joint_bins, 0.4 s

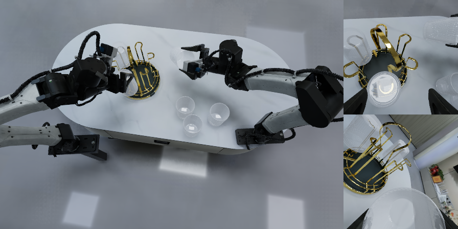R joints 39 80 36 31 -25 -56, 273 -82 198, 40 89 -21, 65 -12 75, 77. L joints -64 61 55 -34 -23 -29, 199 145 235, 66 -46 -59, -47 -87 16, 79. Camera -196 -29 854, 35 0 -94, -4 -100 -2

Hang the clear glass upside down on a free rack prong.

144 113 123 139 137 115 189 135 135 161 115 148 113 255
